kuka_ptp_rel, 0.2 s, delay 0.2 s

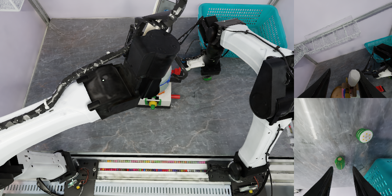R joints 13 119 94 -64 6 -77, 392 -229 53, 4 -9 -100, 100 0 4, 45. L joints -61 88 84 -16 -57 3, 330 6 358, 98 -4 -20, -11 -93 -34, 60. Camera 5 -2 693, 38 3 -92, 1 -100 -3

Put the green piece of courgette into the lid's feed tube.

R: PTP_REL {A1 -0.15, A2 0.15, A3 0.33, A4 -0.19, A5 -0.26, A6 -0.29}
R: GRIP(45.1)
